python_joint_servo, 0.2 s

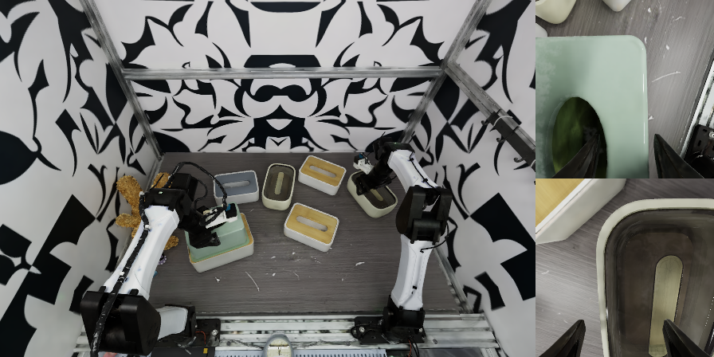R joints -5 130 117 -71 -4 -28, 471 -335 83, 12 5 -99, 39 -92 0, 74. L joints -6 75 69 -76 21 66, 232 222 180, 10 -38 -92, -95 -30 2, 54. Camera -120 70 886, 63 -1 -78, -1 -100 1
right.servo_j([-0.079, 2.266, 2.036, -1.244, -0.063, -0.488])
right.gripper.move(0.074)
left.servo_j([-0.111, 1.302, 1.210, -1.318, 0.369, 1.147])
left.gripper.move(0.054)

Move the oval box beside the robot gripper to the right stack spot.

right.servo_j([-0.077, 2.293, 1.953, -1.144, -0.063, -0.494])
left.servo_j([-0.040, 1.322, 1.361, -1.524, 0.377, 1.240])
left.gripper.move(0.057)
